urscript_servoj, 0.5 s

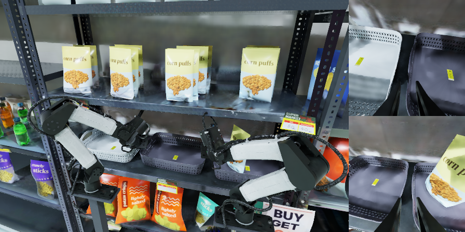R joints 53 50 22 -7 39 23, 242 -165 146, 88 13 -45, 15 -99 1, 30. L joints -41 66 28 -11 -35 -37, 275 197 102, 78 8 -62, 13 -99 4, 30. Camera -597 -207 675, 89 23 -40, 25 -97 0
servoj([0.9163, 0.8728, 0.3775, -0.1188, 0.6731, 0.4071]) # right
rq_move(174) # right
servoj([-0.7206, 1.1488, 0.4860, -0.1944, -0.6131, -0.6389]) # left
rq_move(173) # left

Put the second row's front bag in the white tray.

servoj([0.9175, 0.8798, 0.3639, -0.1995, 0.6905, 0.3680]) # right
rq_move(173) # right
servoj([-0.7843, 1.0562, 0.4723, -0.2069, -0.7280, -0.6036]) # left
rq_move(174) # left
